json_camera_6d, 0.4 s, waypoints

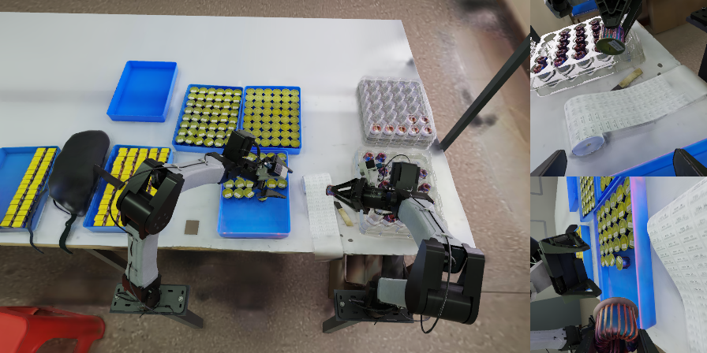R 206 46 896, -80 -11 58, 45 52 72, 30. L 62 22 937, 91 34 25, -27 92 -27, 80. Camera 913, 0 -51 -86
{"right": {"position": [0.206, 0.046, 0.896], "rotation": [0.385, -0.846, 0.368, 0.453, 0.521, 0.724], "gripper": 0.030}, "left": {"position": [0.062, 0.022, 0.937], "rotation": [0.323, -0.178, -0.929, -0.272, 0.923, -0.272], "gripper": 0.080}}

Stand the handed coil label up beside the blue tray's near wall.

{"right": {"position": [0.166, 0.038, 0.870], "rotation": [0.395, -0.789, 0.470, 0.163, 0.564, 0.810], "gripper": 0.019}, "left": {"position": [0.087, 0.018, 0.899], "rotation": [0.085, -0.404, -0.911, -0.297, 0.863, -0.410], "gripper": 0.080}}
